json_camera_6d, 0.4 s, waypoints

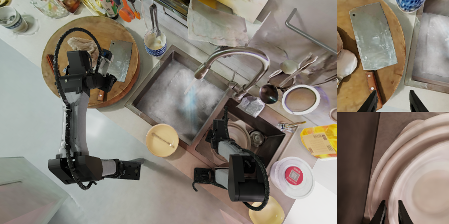R 251 130 1007, 16 -2 99, 91 38 -14, 19. L -245 -143 788, 20 -26 94, 91 40 -8, 46. Camera 952, 0 -20 -98
{"right": {"position": [0.251, 0.130, 1.007], "rotation": [0.371, -0.925, -0.078, 0.915, 0.379, -0.142], "gripper": 0.019}, "left": {"position": [-0.245, -0.143, 0.788], "rotation": [0.357, -0.879, -0.317, 0.912, 0.401, -0.084], "gripper": 0.046}}

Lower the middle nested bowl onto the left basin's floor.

{"right": {"position": [0.251, 0.130, 1.013], "rotation": [0.372, -0.924, -0.088, 0.914, 0.381, -0.139], "gripper": 0.020}, "left": {"position": [-0.245, -0.142, 0.788], "rotation": [0.351, -0.882, -0.315, 0.915, 0.394, -0.083], "gripper": 0.046}}
